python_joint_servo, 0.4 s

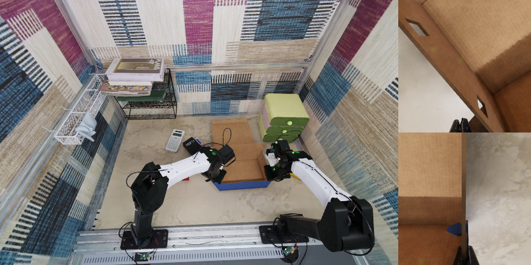R joints 3 73 49 -57 -1 1, 232 -293 90, 15 3 -99, 4 -100 -2, 5. L joints -55 111 89 -58 -5 -20, 241 -18 90, 14 -9 -99, -57 -82 -1, 2. Camera -109 46 883, 63 0 -78, -3 -100 -3
right.servo_j([0.051, 1.266, 0.858, -0.986, -0.020, 0.014])
right.gripper.move(0.005)
left.servo_j([-0.959, 1.940, 1.554, -1.019, -0.082, -0.347])
left.gripper.move(0.002)

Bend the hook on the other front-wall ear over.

right.servo_j([0.048, 1.268, 0.864, -0.986, -0.008, 0.019])
right.gripper.move(0.000)
left.servo_j([-0.957, 1.940, 1.551, -1.018, -0.084, -0.343])
left.gripper.move(0.024)
